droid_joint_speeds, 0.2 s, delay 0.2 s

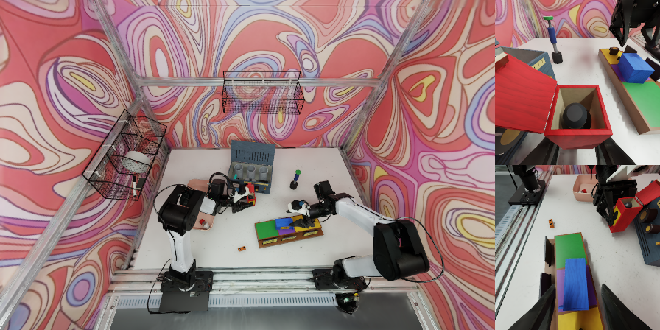R joints 11 82 42 -38 -52 -74, 219 -127 102, -1 81 -59, 100 1 0, 56. L joints -18 112 42 33 58 34, 329 48 57, 15 -93 -32, -99 -15 -2, 36. Camera -121 64 886, 64 -1 -77, -1 -100 0

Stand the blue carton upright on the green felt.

[0.00, 0.02, 0.02, -0.01, 0.00, -0.01, 0.38, -0.01, 0.00, 0.01, 0.00, -0.01, -0.01, 0.77]
